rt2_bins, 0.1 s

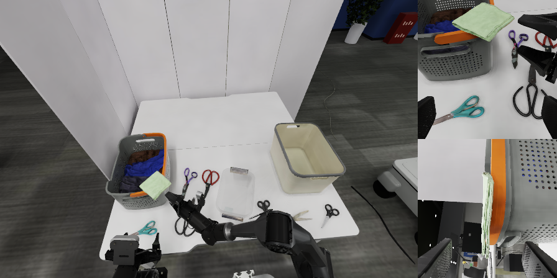R 269 223 200, 67 74 -4, -2 -4 -100, 63. L 112 304 251, 85 -2 -53, -7 -99 -7, 100. Camera -94 70 936, 69 -3 -73, -7 -100 -3

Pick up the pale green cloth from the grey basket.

0 128 128 128 128 128 128 94 128 128 128 128 128 128 0
